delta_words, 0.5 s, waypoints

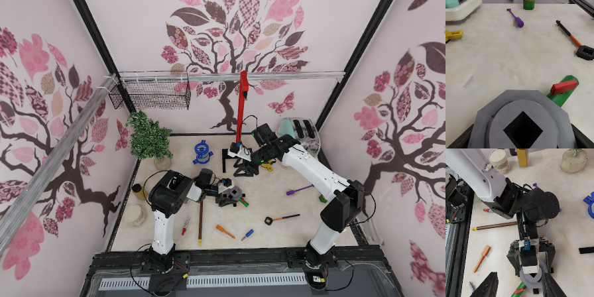R 52 634 418, -73 68 -5, 8 15 99, 42. L 46 863 420, 92 38 3, 3 1 -100, 78. Camera 894, -1 76 65, 100 1 0

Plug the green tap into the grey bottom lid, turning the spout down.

R right 6 down 15 near 2 tipnear 9 cw 12 tipright 8 open 1 L right 0 tipaway 0 open 10
